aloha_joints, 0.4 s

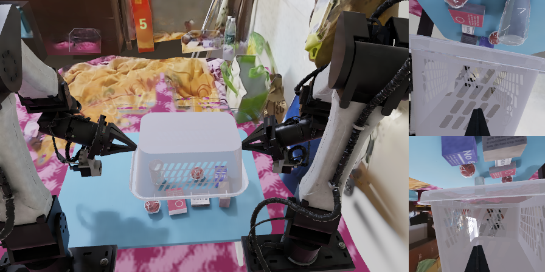R joints -20 99 44 -48 -59 79, 252 -167 170, 19 85 -50, -97 25 5, 0. L joints 6 102 49 -48 61 -90, 254 110 177, 1 -88 -47, 98 11 -18, 0. Camera -249 0 666, 73 -9 -67, -9 -100 4
[0.111, 1.774, 0.847, -0.830, 1.070, -1.568, 0.00, -0.342, 1.724, 0.768, -0.831, -1.034, 1.387, 0.00]

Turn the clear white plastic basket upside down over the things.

[-0.031, 1.784, 0.771, -0.510, 0.876, -1.710, 0.00, -0.198, 1.678, 0.636, -0.522, -0.871, 1.549, 0.00]
